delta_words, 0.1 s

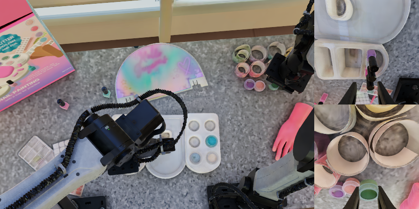R 328 776 264, 0 100 0, 85 0 -53, 26. L -75 719 68, 2 100 1, 12 1 -99, 31. Camera 815, 0 97 25, 100 0 0

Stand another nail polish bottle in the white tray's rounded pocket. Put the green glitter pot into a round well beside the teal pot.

R left 28 up 36 near 15 tipaway 2 ccw 10 close 5 L left 28 up 18 away 10 tipaway 2 ccw 7 tipright 3 open 1
